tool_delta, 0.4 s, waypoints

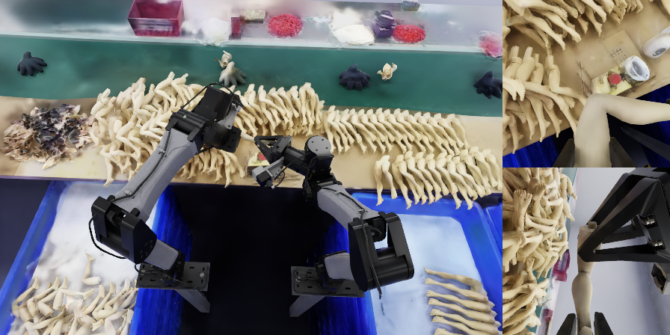R 26 703 516, -84 3 54, -6 -100 -3, 16. L -53 702 522, 29 83 48, 91 -8 -41, 23. Camera 951, 1 85 52, 100 -1 0

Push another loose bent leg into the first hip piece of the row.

R500502499499500500484 L499500500500500500527
